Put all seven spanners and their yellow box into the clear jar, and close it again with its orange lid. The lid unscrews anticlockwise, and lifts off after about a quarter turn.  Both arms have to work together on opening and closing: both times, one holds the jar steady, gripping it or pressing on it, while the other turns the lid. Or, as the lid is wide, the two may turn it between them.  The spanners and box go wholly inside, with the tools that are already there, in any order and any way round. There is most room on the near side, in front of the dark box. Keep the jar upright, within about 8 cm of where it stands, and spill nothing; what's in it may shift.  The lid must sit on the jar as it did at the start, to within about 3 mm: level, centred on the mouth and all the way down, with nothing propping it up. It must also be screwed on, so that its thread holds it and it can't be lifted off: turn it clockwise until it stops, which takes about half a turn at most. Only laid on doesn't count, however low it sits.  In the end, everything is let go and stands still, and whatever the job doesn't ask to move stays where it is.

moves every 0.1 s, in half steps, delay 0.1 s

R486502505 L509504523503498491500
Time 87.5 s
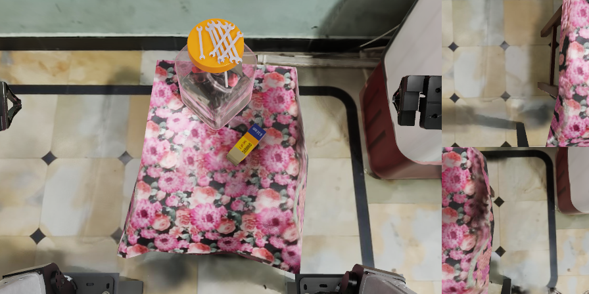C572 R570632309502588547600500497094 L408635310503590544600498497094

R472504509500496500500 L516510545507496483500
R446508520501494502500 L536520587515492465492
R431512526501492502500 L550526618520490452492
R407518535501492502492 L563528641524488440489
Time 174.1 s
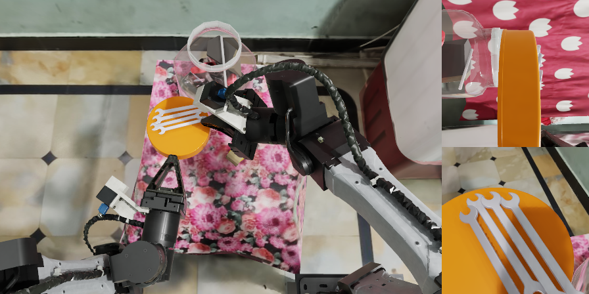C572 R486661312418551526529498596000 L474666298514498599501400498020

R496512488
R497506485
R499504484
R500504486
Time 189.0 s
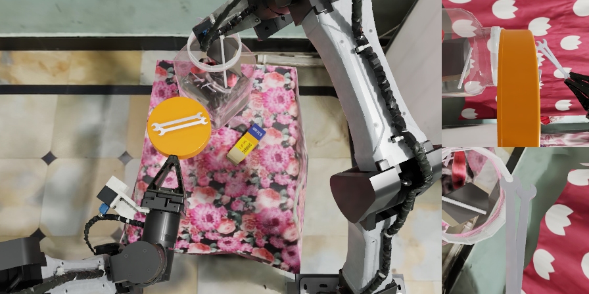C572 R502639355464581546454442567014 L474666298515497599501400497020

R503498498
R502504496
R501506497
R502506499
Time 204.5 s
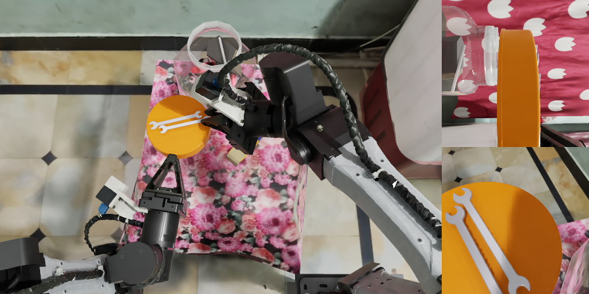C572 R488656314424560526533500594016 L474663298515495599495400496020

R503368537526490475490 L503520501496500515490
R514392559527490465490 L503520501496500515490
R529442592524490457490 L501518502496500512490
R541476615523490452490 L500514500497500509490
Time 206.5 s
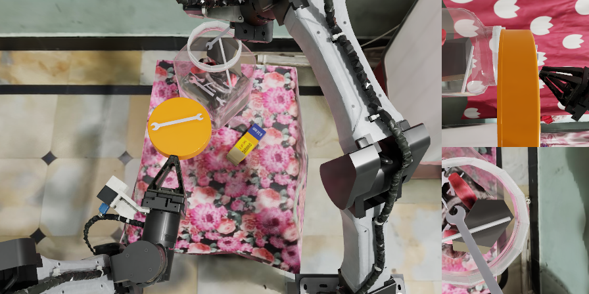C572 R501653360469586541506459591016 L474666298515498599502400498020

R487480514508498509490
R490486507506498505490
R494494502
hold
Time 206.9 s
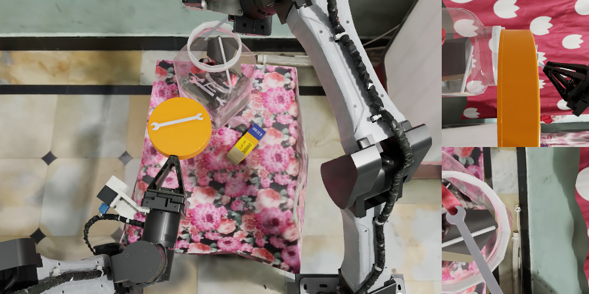C572 R500650362466583544506455589016 L474666298515498599502400498020

R501502497
R502502496
R502502496
R502502496
R502502496
R502502496
R502502496
hold
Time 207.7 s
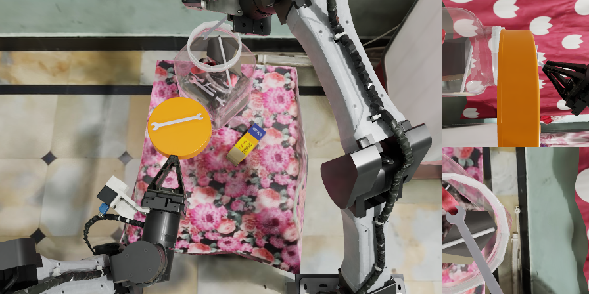C572 R500651362466583544506456589016 L474666298515498599501400498020

R501496497
R500492500
R500490500
R500492500
R501504502503500493490
R501516504504498485490
R497542507503494476490
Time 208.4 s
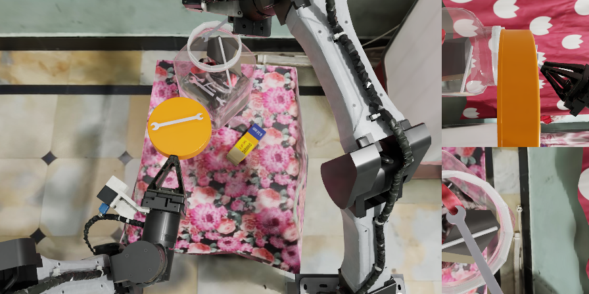C572 R500652362467584544506455589016 L474666298515498599501400498020

R492564506502492467490
R481586504497488463490
R476604504493488461490
R478616508491490462490
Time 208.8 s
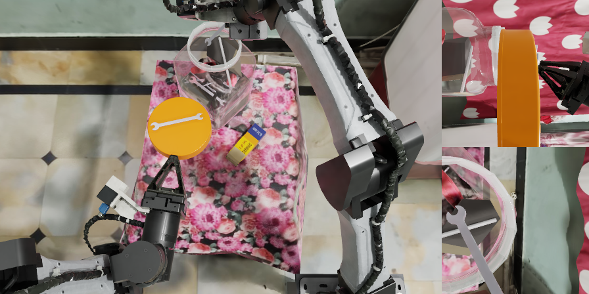C572 R498657362476586544495453588016 L474666298515498599501400498020

R483612507491490462490
R486598505492492467490
R486588505494492470490
R486578505493492473490
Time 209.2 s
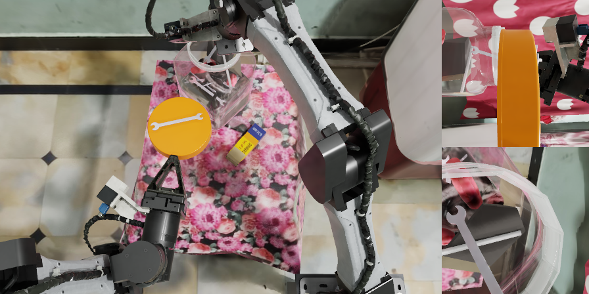C572 R495670362487591540484458590016 L474666298515498599501400498020

R488568504496492476490
R488560504495494479490
R492558498495494482490
R490552500494496485490
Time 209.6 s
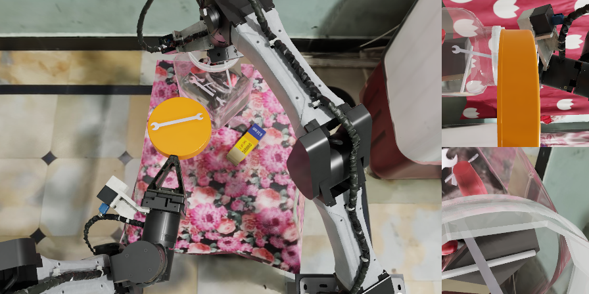C572 R493676363492592539478460589016 L474666298515498599501400498020

R492550496494496487490
R493544497493498490514
R498538497493498490508
R498536497494498492506
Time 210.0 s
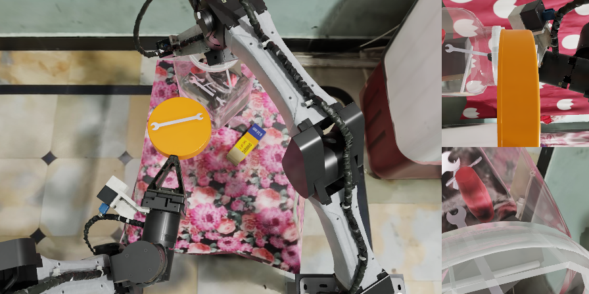C572 R492677363494592539476461589026 L474666298515498599501400498020

R499536496494498492500
R498538494493498493500
R499538496492500491500
R498536494493500493500
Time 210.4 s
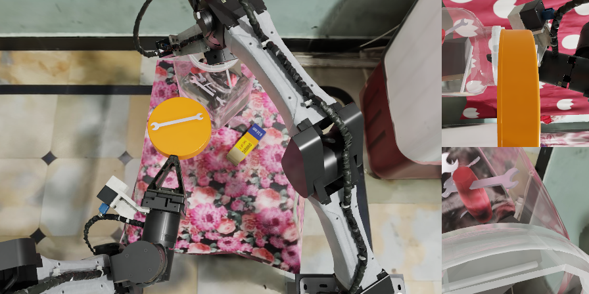C572 R492678363494592539476461589024 L474666298515498599501400498020

R501528494494500495500
R503510493
R503502493
R503502493
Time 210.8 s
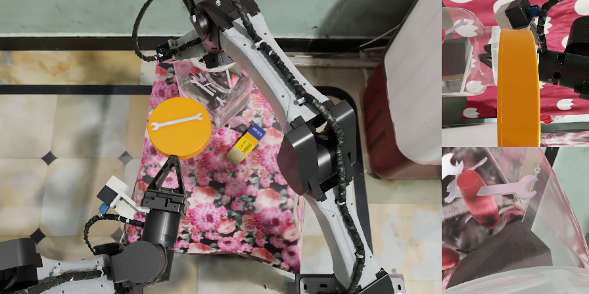C572 R492682363497593538475463589024 L474666298515498599501400498020

R501502494
R501502494
R501500497
R499500496
R501500494
R501500494
R501500494
R501500494
R501500494
R501500494
R501486494497502507500
R500472493499504516500
R506444491498508528500
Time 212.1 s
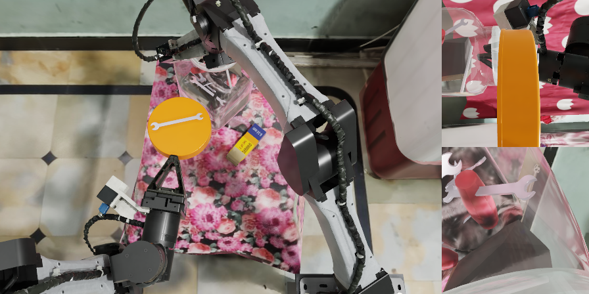C572 R492682363496592538475462589023 L474666298515498599501400498020

R510418490499512537500
R517390496502516545500
R522370507508518550500
R522356514513522557500
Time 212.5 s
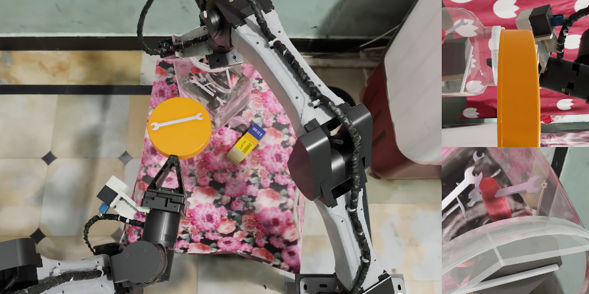C572 R493674358484593533485465592023 L474666298515498599501400498020

R516348513513522561500
R502360492509520569500
R490374471505516574500
R479402434495512577505
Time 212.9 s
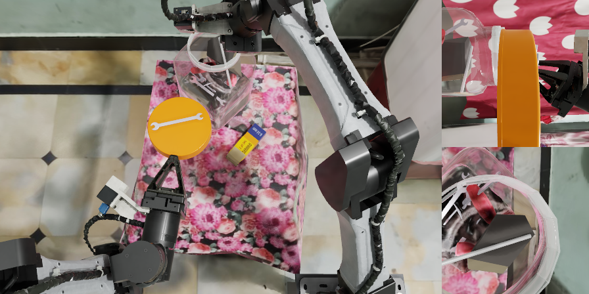C572 R497659354464587533504466594023 L474666298515498599501400498020

R469412417494510579505
R465426403490508577505
R465434400489506576500
R468436415492506569500
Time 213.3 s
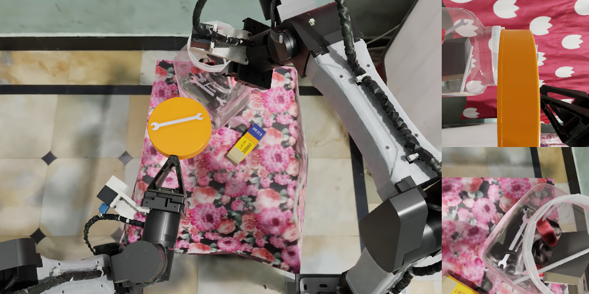C572 R496656332441577523517485597029 L474666298515498599501400498020

R471442426493506563500
R474446445496506554500
R478450454500506546500
R483456473505504535500
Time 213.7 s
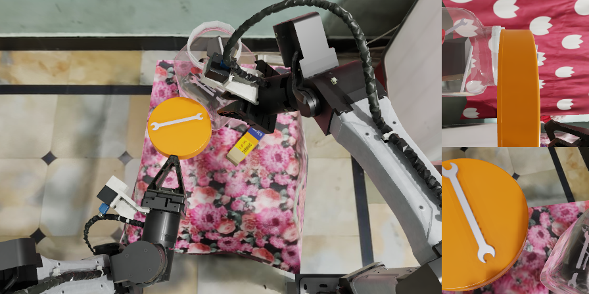C572 R495657316426566517523502597029 L474666298515498599501400498020

R489460484509504528500
R488458504512502521500
R487456514514500517500
R486454522517500515500
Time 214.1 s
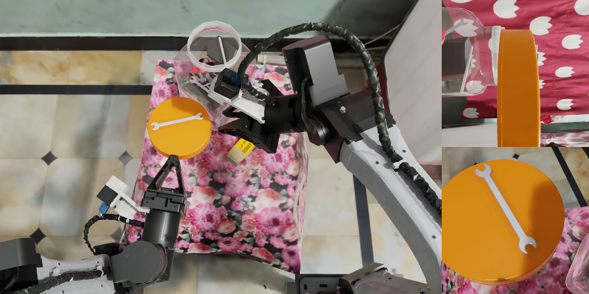C572 R495657311423561516525507597029 L474666298515498599501400498020

R489456522516500513500
R489458522518500512500
R490458521517500510500
R492462520516500509500
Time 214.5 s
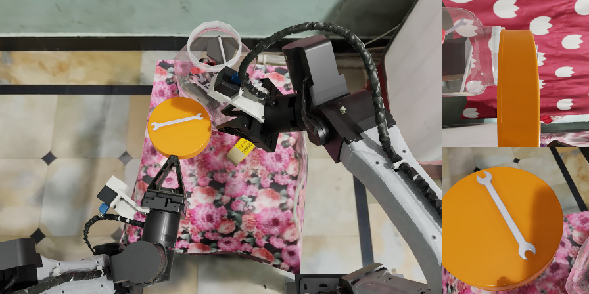C572 R494656312421559517525506597029 L474666298515498599501400498020

R494468516513500508500
R495472513509500506500
R497480509507500503500
R500490507
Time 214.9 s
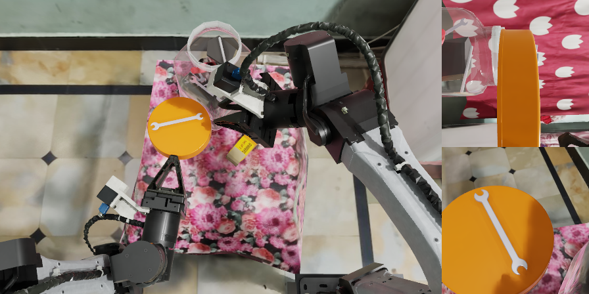C572 R493652314419556519524501597029 L474666298515498599501400498020

hold
R503504501
R502506499
R502506499
R502506499
R502506499
R502504499
R502504499
R502504499
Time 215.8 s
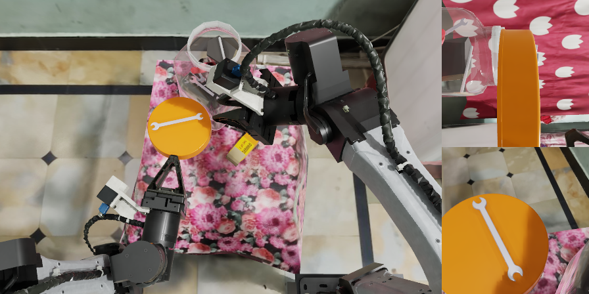C572 R493651314419555519524501597029 L474666298515498599501400498020

R502504499
hold
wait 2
R481502515506504505500
R464502529515508511500
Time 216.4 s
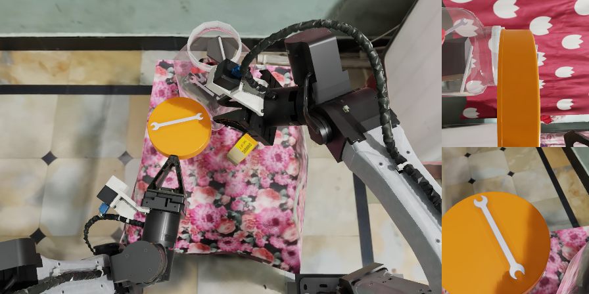C572 R493651314419556520524501597029 L474666298515498599501400498020

R452516528511508509500
R446534520503504505500
R457540515
R471546510
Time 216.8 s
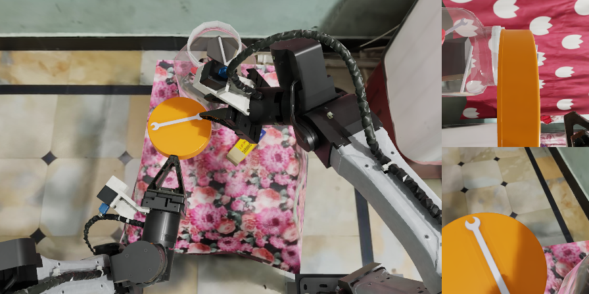C572 R486653316417552522524497597029 L474666298515498599501400498020

R485544506497502499500
R491538504
R493534505
R496536501
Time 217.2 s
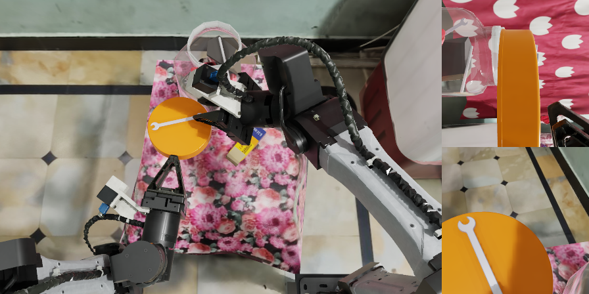C572 R484657316418552523525497597029 L474666298515498599501400498020

R496534501
R496534501
R496532501494502499500
R494532499
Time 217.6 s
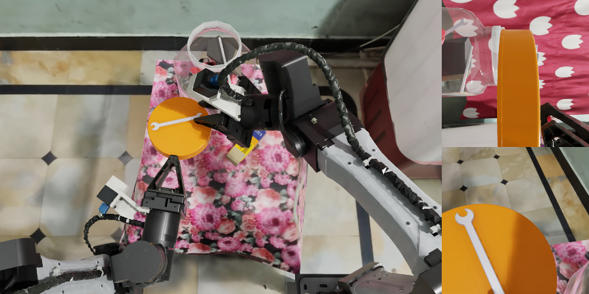C572 R484660316418552523525497597029 L474666298515498599501400498020

R494528499
R496524498
R496522498
R496522498
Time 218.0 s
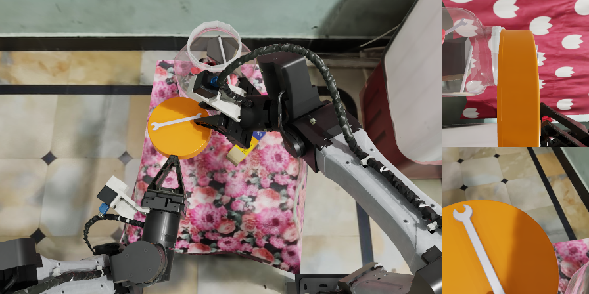C572 R484660316418552523525497597029 L474666298515498599501400498020

R496522498
R496522498
R497518499
R498510501
R500508500
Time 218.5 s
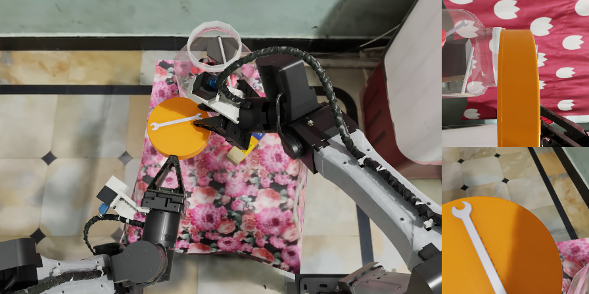C572 R484662316418552522525498597029 L474666298515498599502400498020

R502508499
R502508499
R502508499
R502508499
R501506497
R501506497
R502506499
R502506499
R502506499
R502506499
R502506499
R502504499
R502504499
R501504497
R502504499499500498471
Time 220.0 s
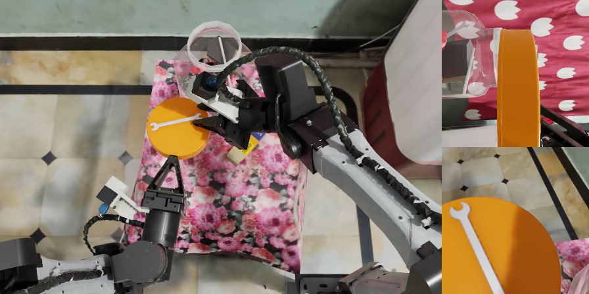C572 R484662317418552523526499597029 L474666298514498599502400498020

R502504499499500498471
R502504499499500498485
R502504499499500498485
R502504499499500498485
R502504499
R502504499
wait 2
R502498499
R501494502
R500482500
R501470502
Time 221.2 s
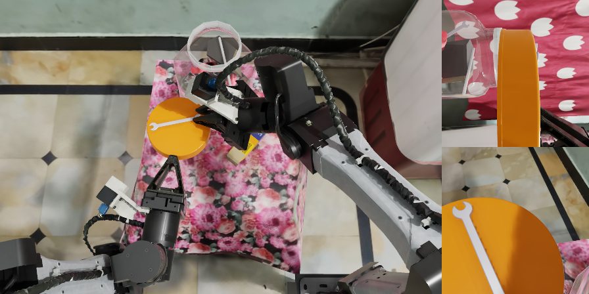C572 R484662316418552522525499597016 L474666298515498599502400498020

R501440502506500491490
R502414503510500483490
R508396526520498469490 L498504501
R517386549529498461490 L498512501498498508490
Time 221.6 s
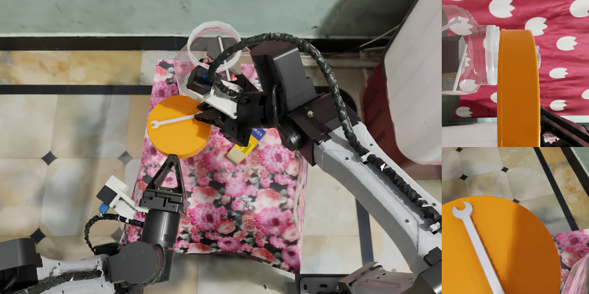C572 R484656317424561523526497597016 L474664298515496599497400496020

R530400586533496456490 L498514501498498511490
R545424605533496453490 L498514501498498511490
R557460621531496450490 L498514501498498511490
R566480632531496450490 L500514500498500511490
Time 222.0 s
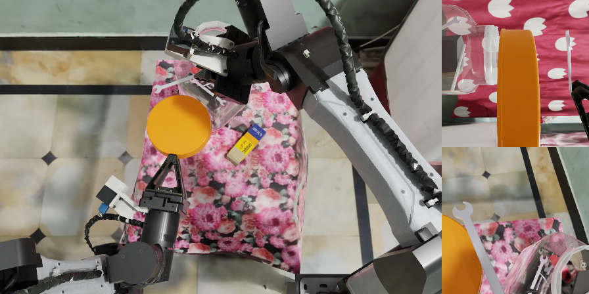C572 R487645334441575531521477595016 L474664298515496599497400497020

R565494623530496455490 L500512500498500508490
R556496612530494462490 L500510500499500506490
R544494591528494471490 L500506500
R533486584529494478490 L500504500
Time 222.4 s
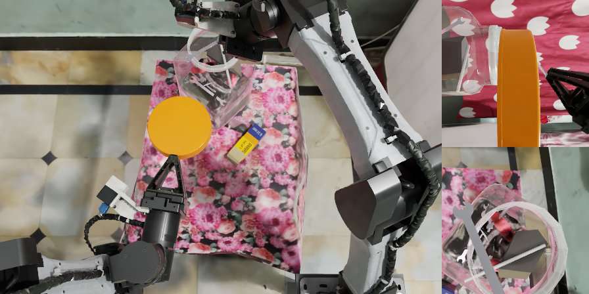C572 R496652352461585536512466593016 L475665298515497599500400497020

R525476568527494486490
R518468561526496492490
R511458544523498499490
R503452532521498505490
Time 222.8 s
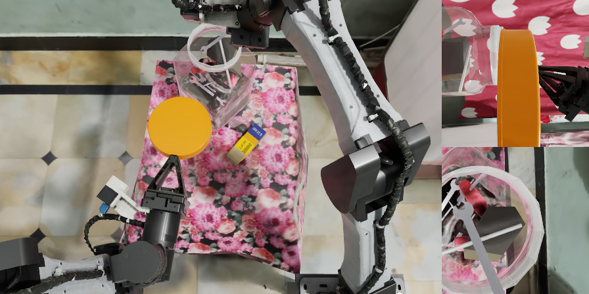C572 R500656359470587538506462592016 L475666298515497599501400497020

R498450526518498509490
R497448524520498511490
R495446525518500512490
R495448525518500512490
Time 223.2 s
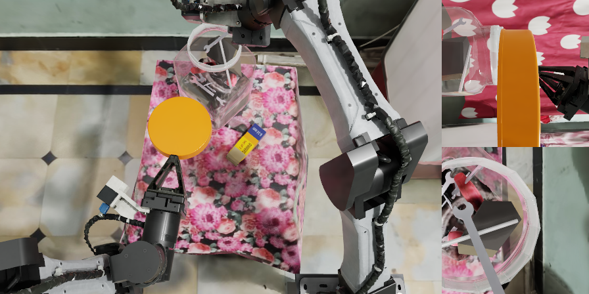C572 R501656359470587539504461592016 L475666298515497599501400497020

R493450522518500512490
R493466515511500509490
R492478506507498507490
R493482500503498505490
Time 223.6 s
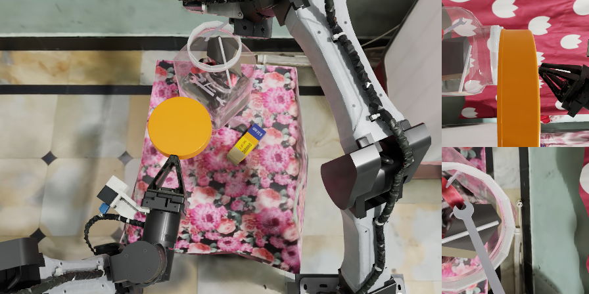C572 R500652362468584544506456590016 L475666298515497599501400497020

R496484501
R499486498
R501494497
R503506493
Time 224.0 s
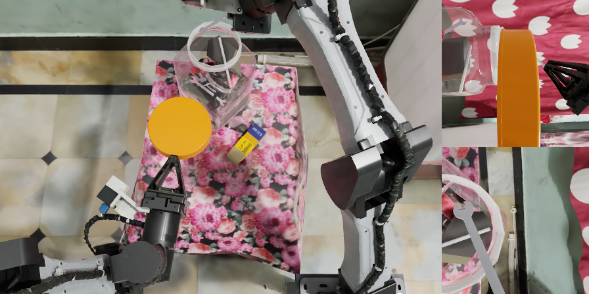C572 R499649363466582546506454588016 L474666298515497599501400497020

R504508495
R504508495
R502508496
R502506496
R502506496
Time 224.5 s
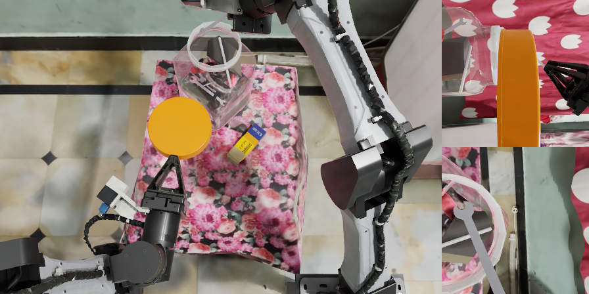C572 R500650362466583545506454589016 L474666298515497599501400497020

R502504499
hold
hold
hold
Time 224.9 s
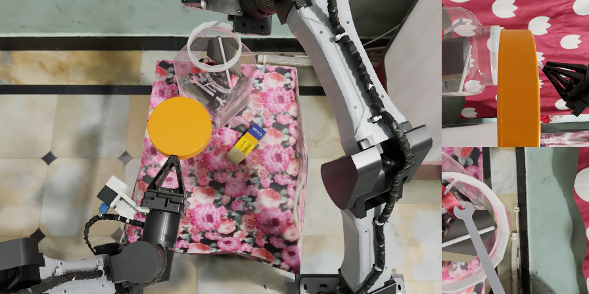C572 R500650362466583544506455589016 L474666298515497599501400497020

R501514502502498492490
R502526503501498484490
R495550503500494476490
R489566505500492468490
R479584505498488465490
R472600505494488463490
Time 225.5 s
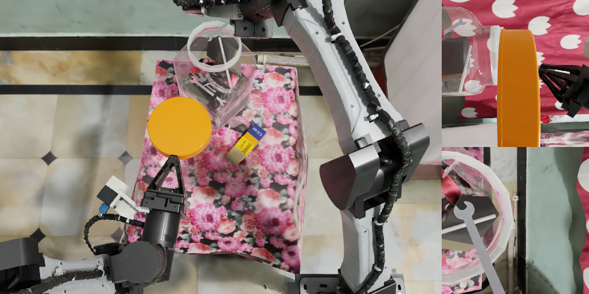C572 R500655362474586544499454589016 L474666298515497599501400497020

R472604505492488464490
R476598507493488466490
R479582505497490471490
R479570505499490474490
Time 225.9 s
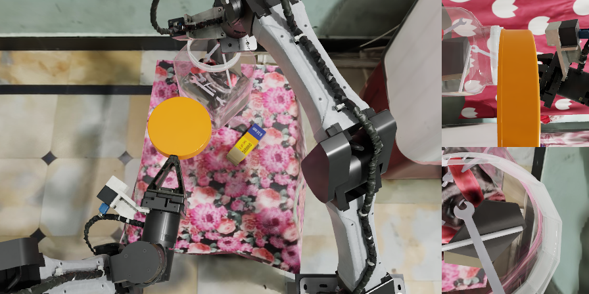C572 R497670362486591538486460591016 L474666298515497599501400497020

R479556505500492476490
R479556505500492478490
R480554506499492481490
R482548502499494484490
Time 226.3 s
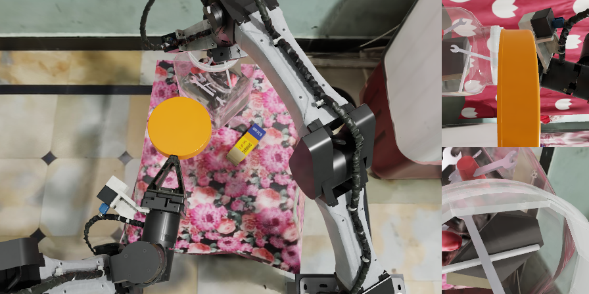C572 R494677362492593537479462590016 L474666298515497599501400497020

R483534504501494487490
R483528504500496490490
R485520503502496492514
R487518502501496494508
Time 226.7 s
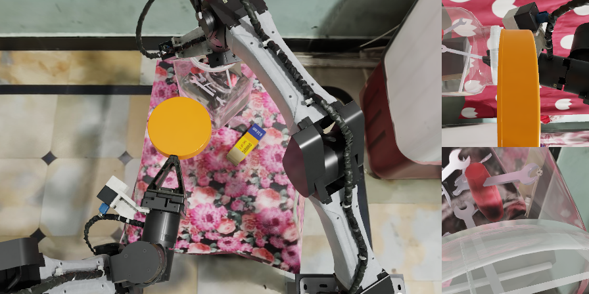C572 R493679362495593537477463590017 L474666298515497599501400497020

R490518500501498494506
R490518500
R490518500
R491518497
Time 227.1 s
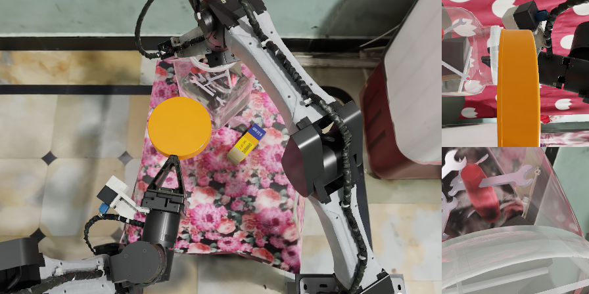C572 R493679362495593538476462590024 L474666298515497599501400497020

R493518497
R496518498
R500516500
R503512501
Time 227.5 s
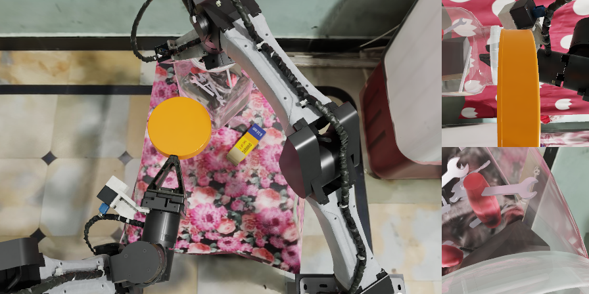C572 R492681362496592538475462589024 L474666298515497599501400497020

R502506499
R502504499
R501504497
R501504497
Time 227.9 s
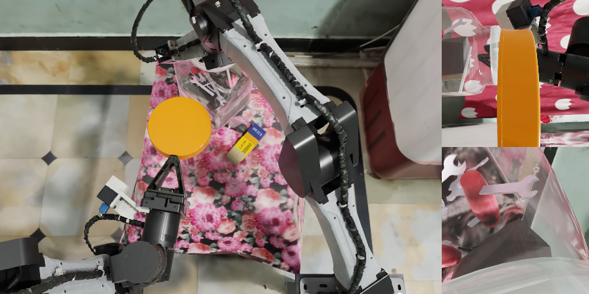C572 R492681362497592538475462589024 L474666298515497599501400497020

R501504497
R501504497
R501504497
R501504497
hold
R501488497497502509500 L492500506
R499474496495504518500 L485498513
R505444494496508529500 L473496524500498500490
R510414490497512538500 L462490536
